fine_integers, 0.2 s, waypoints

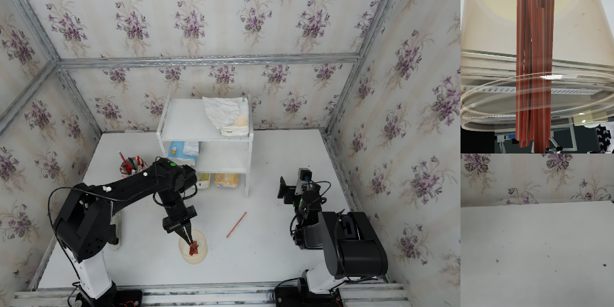R 367 -313 126, 98 -3 -19, -4 -100 -4, 93. L 151 56 128, -59 -33 -73, 40 -91 9, 5. Camera -128 -65 875, 64 -1 -77, -2 -100 0
36719,-31286,12592,-24144,848,-19940,9340,15131,5636,12842,26776,5181,-10102,534

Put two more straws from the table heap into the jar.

36729,-31280,12616,-24137,851,-19951,9340,15239,5433,12345,26639,4873,-10286,116
